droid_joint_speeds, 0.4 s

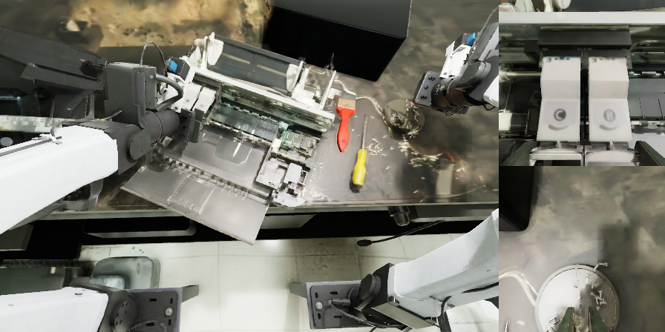R joints -27 107 73 -19 -3 -6, 434 -441 91, 57 -23 -79, -35 -94 2, 13. L joints -12 90 45 2 9 8, 397 117 89, 67 -31 -67, -42 -91 0, 75. Camera 59 0 553, 40 -3 -92, -3 -100 2

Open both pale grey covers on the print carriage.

[0.00, 0.00, 0.00, 0.01, 0.00, 0.00, 0.87, 0.01, 0.00, 0.00, 0.00, 0.02, 0.00, 0.28]
